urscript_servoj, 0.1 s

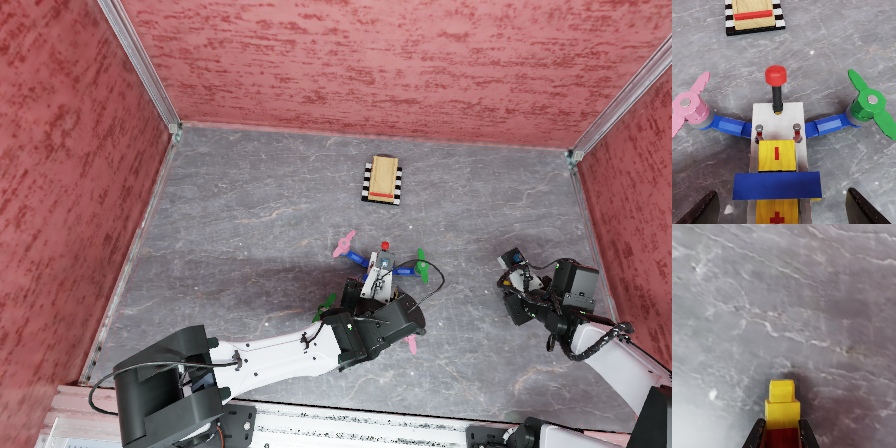R joints -10 83 31 -6 -12 -38, 314 -325 28, 55 11 -83, 47 -86 20, 19. L joints -63 98 58 -12 -37 -39, 273 -17 103, 76 -16 -63, -21 -98 0, 74. Camera 25 54 827, 47 3 -88, 8 -100 1
servoj([-0.1675, 1.4421, 0.5417, -0.1077, -0.2063, -0.6629]) # right
rq_move(204) # right
servoj([-1.1061, 1.7096, 1.0055, -0.2040, -0.6410, -0.6753]) # left
rq_move(59) # left

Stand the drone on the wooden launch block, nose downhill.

servoj([-0.1717, 1.4165, 0.5679, -0.1136, -0.2104, -0.6651]) # right
rq_move(209) # right
rq_move(58) # left
